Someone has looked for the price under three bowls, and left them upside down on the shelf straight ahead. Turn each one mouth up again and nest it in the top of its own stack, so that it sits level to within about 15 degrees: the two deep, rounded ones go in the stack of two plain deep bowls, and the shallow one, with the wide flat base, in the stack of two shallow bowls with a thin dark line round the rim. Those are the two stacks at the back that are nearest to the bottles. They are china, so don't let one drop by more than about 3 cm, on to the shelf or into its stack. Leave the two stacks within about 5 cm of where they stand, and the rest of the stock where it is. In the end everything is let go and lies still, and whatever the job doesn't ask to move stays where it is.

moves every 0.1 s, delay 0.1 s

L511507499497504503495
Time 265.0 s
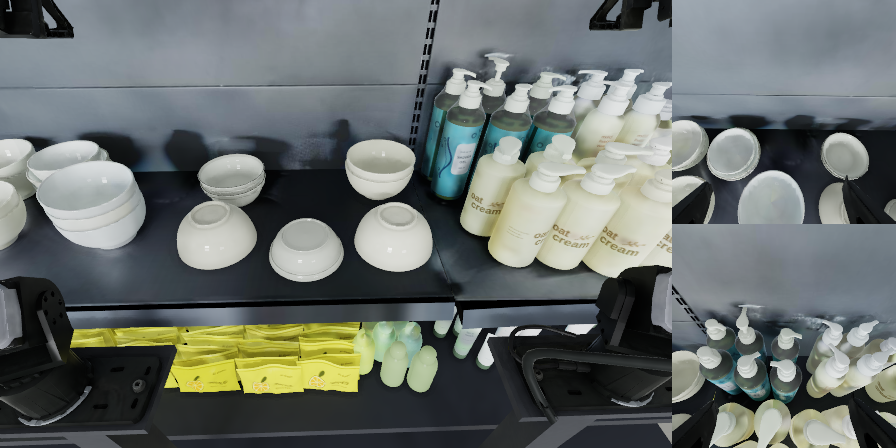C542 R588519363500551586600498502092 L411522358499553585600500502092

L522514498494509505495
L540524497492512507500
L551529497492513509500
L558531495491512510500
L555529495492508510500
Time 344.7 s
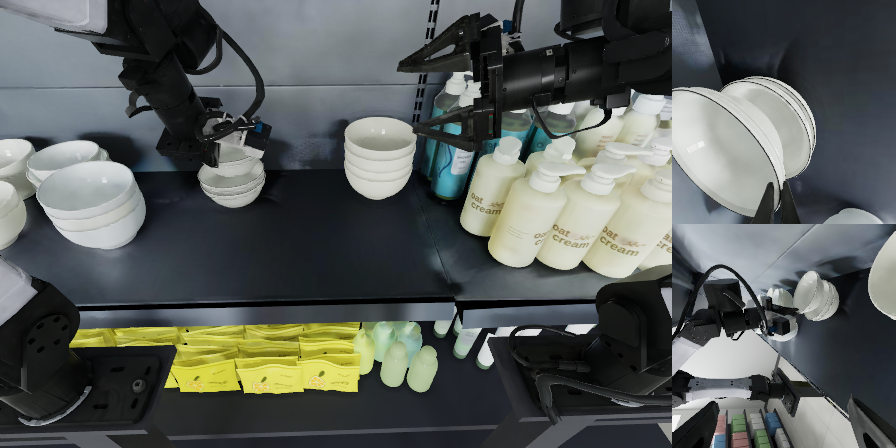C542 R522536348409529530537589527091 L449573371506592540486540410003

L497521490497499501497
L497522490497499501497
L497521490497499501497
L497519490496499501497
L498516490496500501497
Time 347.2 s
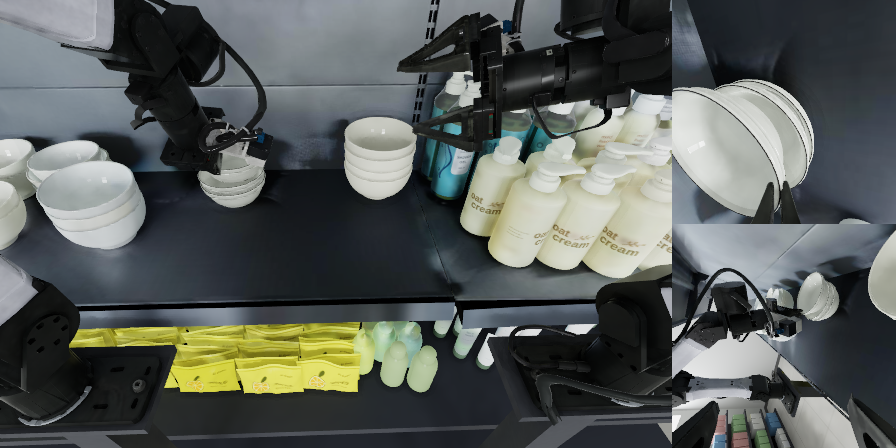C542 R522536348409529530537589527091 L449577370505591540486540410003

L498510492497499500497
L498507494
L498507494
L497509492
L496511490
L495512489
L496509490
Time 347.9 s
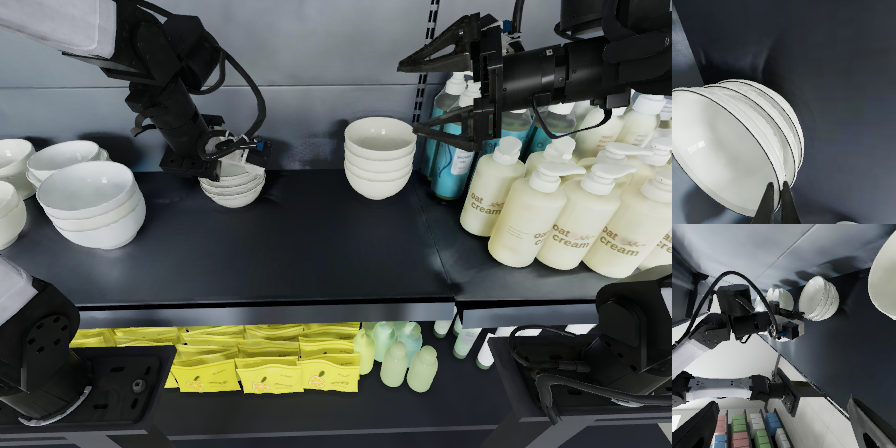C542 R522536348409529530537589527091 L449580369504592538485539409003

L497505493
L497505492
L497505492
L497505492
L497505492
L497505492
L497504493
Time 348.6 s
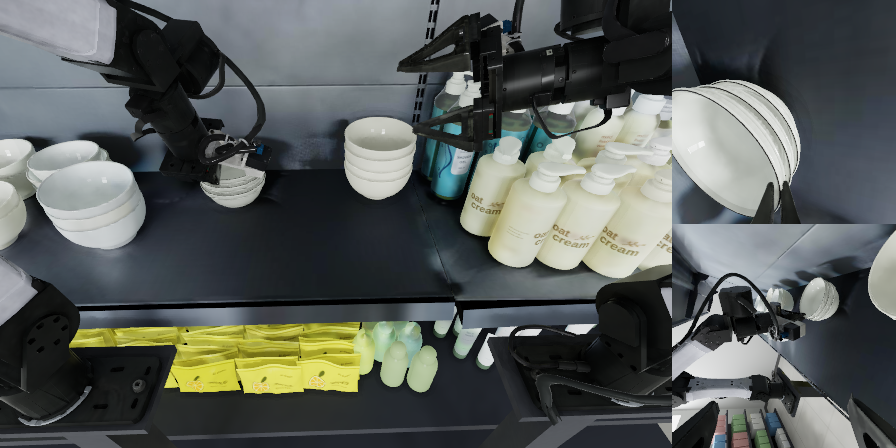C542 R522536348409529530537589527091 L448580368505592539486540409003

L498504494
L498504496
L498504496
L498504496
L498504496
L498504496
L499504497
L499504497
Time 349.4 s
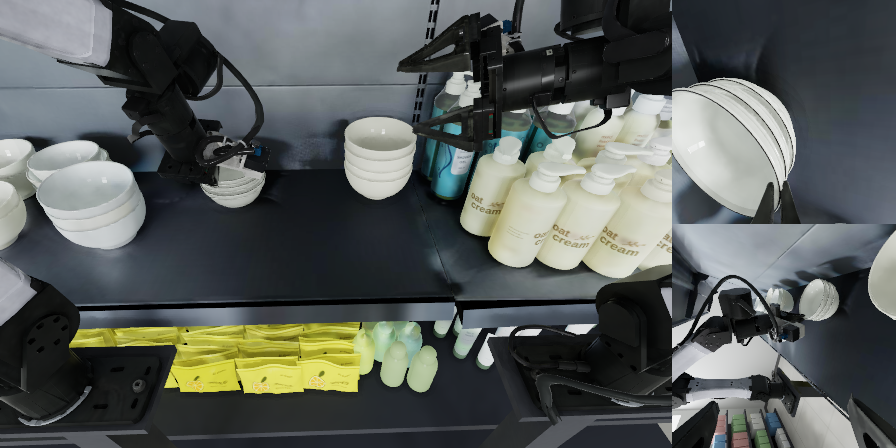C542 R522536348409529530537589527091 L448580368505592540486540409003

L500503497
L500503497
L499503497
L499503497
L499503497
L499503497
L499503497
L499503497
L499503497
L499503497498500501540
L500503497498500501540
L500501500499500500540
L501498503501500500540
L501495502501501500540
L501492500501501500521
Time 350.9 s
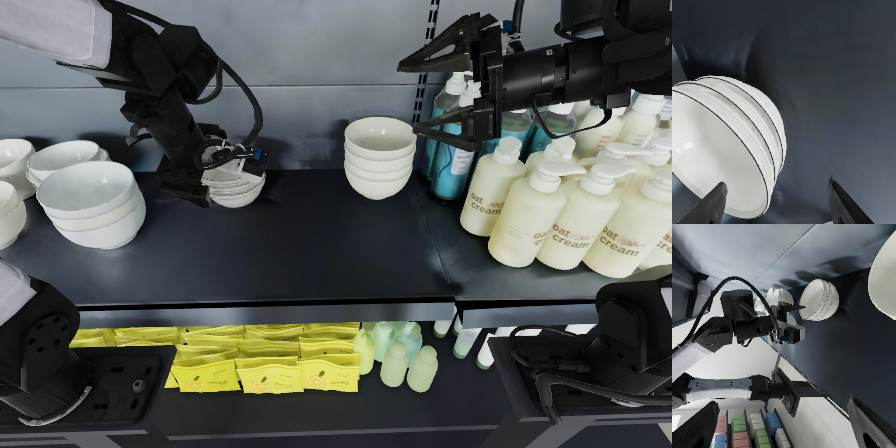C542 R522536348409529530537589527091 L447581366504593537486537408086

L501479496501500500506
L501466493
L500452489505501498500
L499443488509501497500
L500452493509501496500
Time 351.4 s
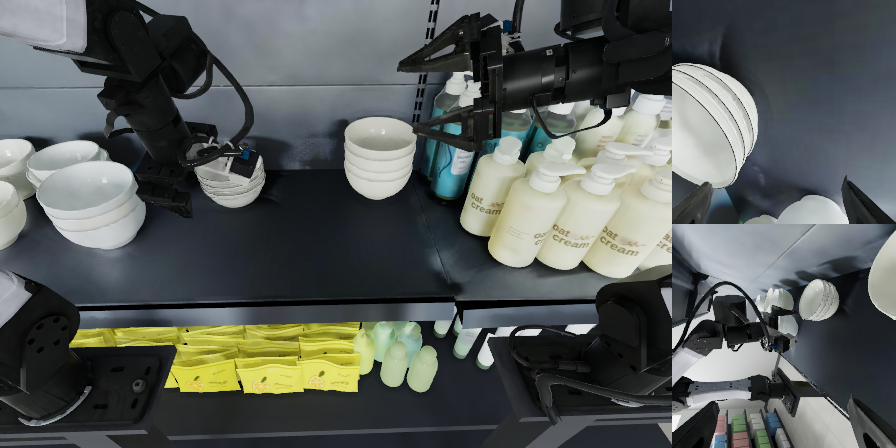C542 R522536348409529530537589527091 L444574356501595531486531406091

L502466501508501497500
L503478505506501498500
L503481504505501498500
L502480504505501498500
L502481503505501498500
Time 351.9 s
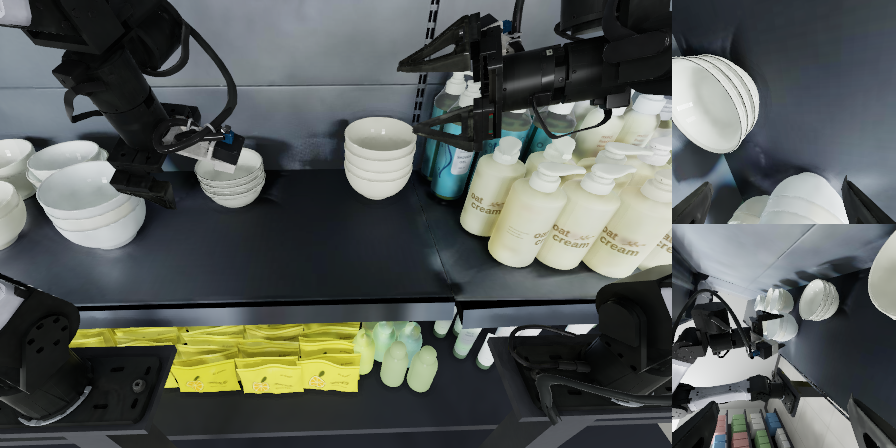C542 R522536348409529530537589527091 L443568352503594534486534407091

L502482504505501498500
L503484506505501498500
L504486508504501498500
L504487508504501499500
L504488508504501499500
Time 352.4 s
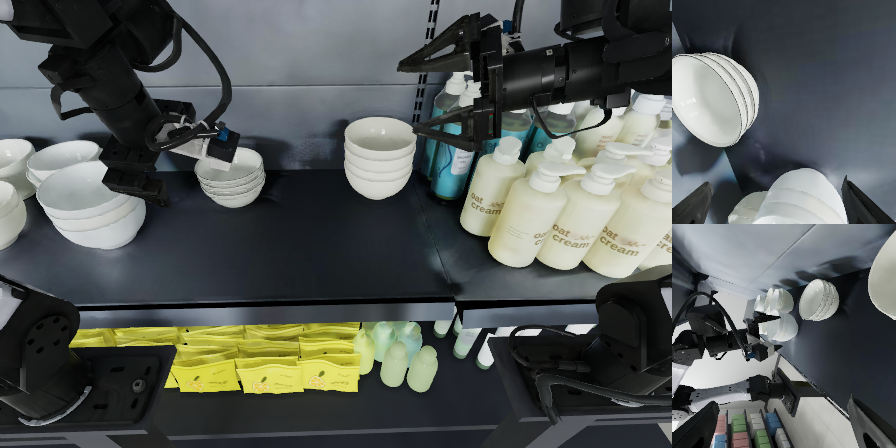C542 R522536348409529530537589527091 L442566351503594535486535407091

L504488508504501499500
L504488508504501499500
L504488508504501499500
L504487508504501498500
L504488508504501498500
L504488508504501499500
L504488508503501499500
L504488508503501498500
L504488508504501498500
L504489508503501499500
L504489508503501499500
L504489508503501499500
L504489508503501499500
L504489508503501499500
L504490507503501499500
L504490507503501499500
L503493506
